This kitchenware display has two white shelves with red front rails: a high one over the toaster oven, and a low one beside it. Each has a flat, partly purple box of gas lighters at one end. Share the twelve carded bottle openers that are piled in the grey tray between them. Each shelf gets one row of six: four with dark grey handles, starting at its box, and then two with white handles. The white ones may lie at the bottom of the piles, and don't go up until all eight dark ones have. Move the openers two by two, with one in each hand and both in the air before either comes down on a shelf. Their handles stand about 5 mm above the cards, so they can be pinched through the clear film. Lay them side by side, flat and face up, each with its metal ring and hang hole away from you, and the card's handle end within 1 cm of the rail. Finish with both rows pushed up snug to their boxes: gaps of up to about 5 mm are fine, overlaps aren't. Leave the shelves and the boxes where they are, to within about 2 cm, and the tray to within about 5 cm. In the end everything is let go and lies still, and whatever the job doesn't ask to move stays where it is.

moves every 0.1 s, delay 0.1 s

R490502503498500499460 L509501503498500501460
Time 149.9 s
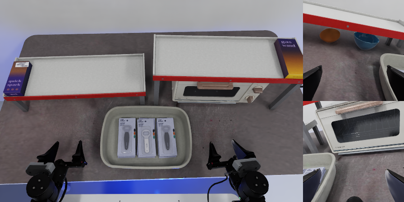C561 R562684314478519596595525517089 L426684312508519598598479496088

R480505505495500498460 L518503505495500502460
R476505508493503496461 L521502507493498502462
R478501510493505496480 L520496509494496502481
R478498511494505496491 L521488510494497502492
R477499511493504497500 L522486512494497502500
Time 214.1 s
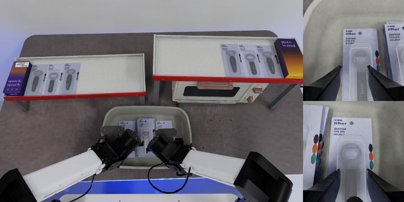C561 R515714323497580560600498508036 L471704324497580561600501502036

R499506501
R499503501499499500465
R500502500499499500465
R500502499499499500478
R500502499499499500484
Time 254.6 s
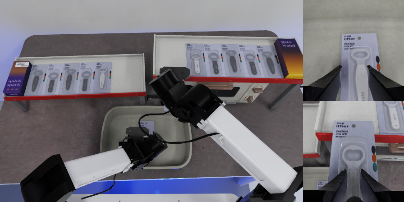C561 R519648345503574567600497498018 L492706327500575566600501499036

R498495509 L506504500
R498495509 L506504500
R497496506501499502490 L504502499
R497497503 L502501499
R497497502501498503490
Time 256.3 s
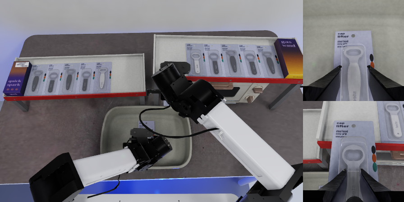C561 R518647348501573568600499500018 L495712324497575566600503501036

L499516497
L500508501
L500506501
L499504500500500499465
L498503499500500500465
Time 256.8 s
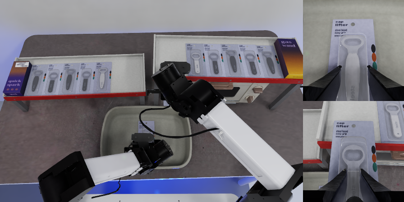C561 R518647348501573568600499500018 L495714325497574567600502502022

L498503498499500500478
L498502499499500500484
L497487499499500500484
L497472499499500500484
L498461501
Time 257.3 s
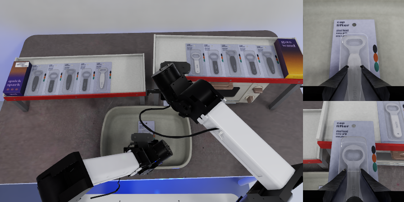C561 R518647348501573568600499500018 L494708324497575567600502502018

L500473501
L495477503
L492472506
L492461510
L495472507
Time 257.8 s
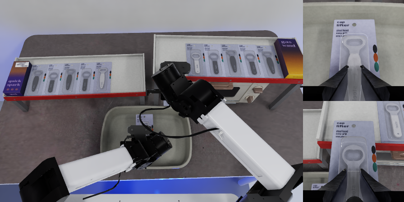C561 R518647348501573568600499500018 L492695327497574567600501503018

L491477507
L488474511
L486466516
L491475511
L491481509499501501490
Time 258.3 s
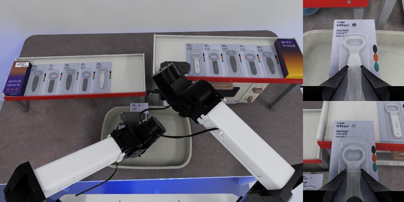C561 R518647348501573568600499500018 L487683332496575566600502504018

L490480511
L487477518
L487477520
R501501508 L488482522
R502501516 L490484523500501500490
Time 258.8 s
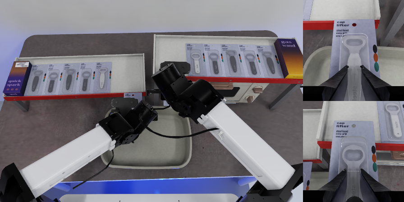C561 R518647350501573568600499500018 L480674341495575566600502505018

R503502524 L490489529
R503502527 L490493533
R503501529 L489494537
R501500520500500501490 L495494526
R501501520 L496496526501501499490
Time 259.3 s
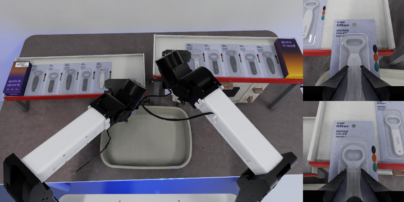C561 R520648360501573568600499499018 L475672354494576565600503506018

R502502523 L496497531
R504503528 L492499539
R502503519 L495498528
R502503518500500501490 L497500526
R502502520 L498501527
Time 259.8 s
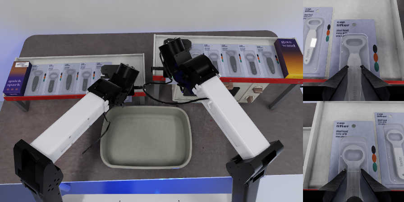C561 R521648372500573568600501498018 L471673368494576565600503506018

R503502522 L495503529
R502504517 L495503524
R501503512 L499500519
R501503510 L500501516
R501503508 L501501513
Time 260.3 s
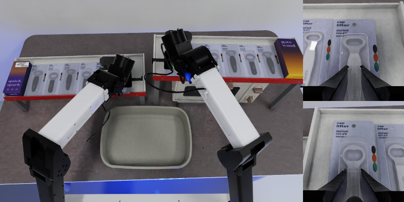C561 R522649379500573569600501498018 L468676377494576564600503506018

R500503506 L500501511
R500502506 L501501510
R500502506 L501500510
R501503506 L501500511
R501503505 L501500510
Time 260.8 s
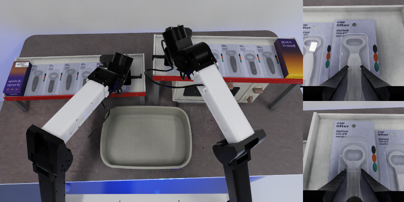C561 R522649382500573569600501498018 L467677380494576564600503506018

R500503503 L502499508
R499503502 L503498505
R499502501 L503497504
R500502500 L503497503
R500502500 L503497503
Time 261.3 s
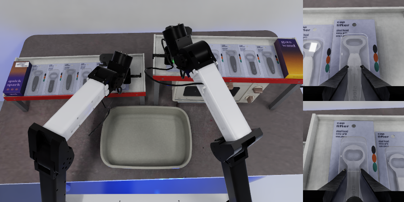C561 R522649383500573568600501498018 L467678381494576564600503506018

R499502500 L503497503
L502498503
L501499502
hold
hold
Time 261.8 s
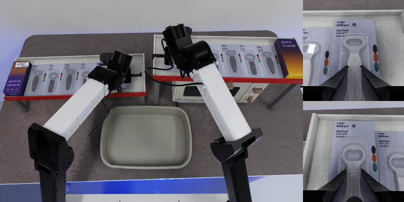C561 R522649383500573568600501498018 L468677382496576565600502505018

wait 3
R503508500499500501490 L498507501
R504515500 L496513501501500500490
R505512502 L495514500
R503504502 L497510499
R502504499 L499506499
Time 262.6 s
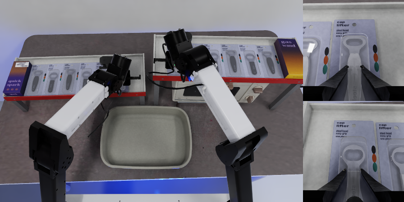C561 R523655383500574568600502498018 L466683383496575566600502505018

R502504498 L499505497
R502506498 L499504496
R503506497 L497504495
R505506496 L496504495
R506506495497499499490 L495503494
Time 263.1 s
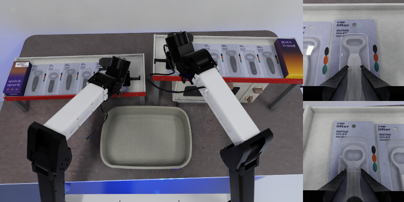C561 R523655382499572569600503499018 L466683382496574567600501505018

R507505495 L495503494
R506504496 L496503495
R504504497 L498503496
R503504497498501499514 L498503497499500500514
R503504497498501499512 L498503497499500500512
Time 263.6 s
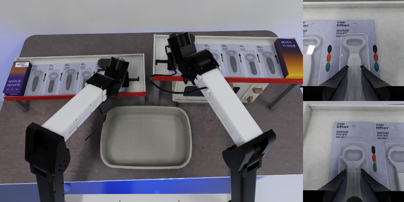C561 R524655382498573569600503500023 L465683381496574567600501505023

R503501497498501499510 L499499498499500500509
R503497497 L501495498
R503497498 L501496498
R502498500 L501497499
R501498501 L501497500
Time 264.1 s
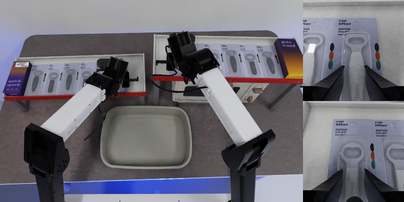C561 R525655381499574567600502499028 L464683381496575566600502505028

R501498501 L501497501
R501497501 L501497500
R501497501 L501497500
R501498501 L501497501
L501498501
hold
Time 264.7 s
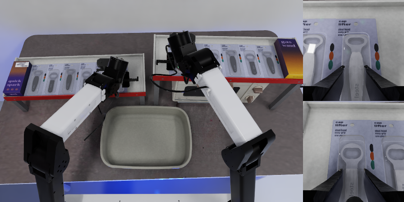C561 R525655381499574567600502499028 L465682381496575566600501505028

hold
hold
R500493500 L500493499
R500487499 L500487499
R500482490 L501481491
R500482481 L500480482
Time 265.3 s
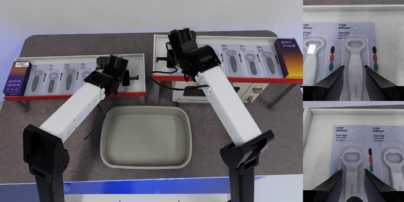C561 R525650381499573568600502498028 L465678380496575566600501504028

R499481472 L500479474
R499479468 L498482470
R500487478 L498491480
R499497490 L497499492
R500504498 L497504498
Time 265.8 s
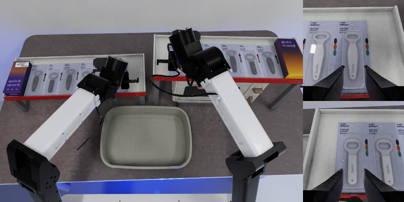C561 R525642371499573568600502499028 L466670371498574567600500503028

R500504498 L497504499
R500503499 L497503499
R499501499 L497503500
L498502500
hold
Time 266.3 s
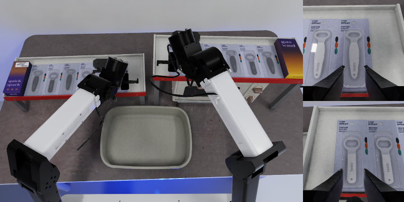C561 R525643371500574567600502499028 L466670370496574567600501504028

hold
hold
hold
hold
hold
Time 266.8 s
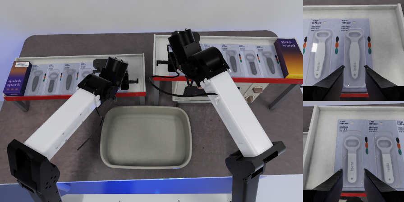C561 R525643371500574567600502499028 L466670370496574567600501504028

hold
hold
hold
hold
hold
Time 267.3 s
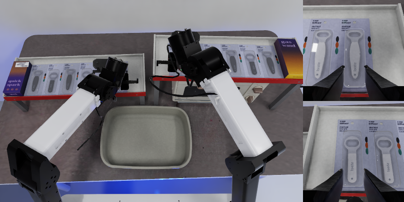C561 R525643371500574567600502499028 L465670370496574567600501504028

hold
hold
hold
hold
hold
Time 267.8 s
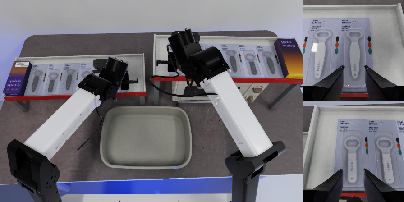C561 R525643371500574567600502499028 L465670370496574567600501504028

done
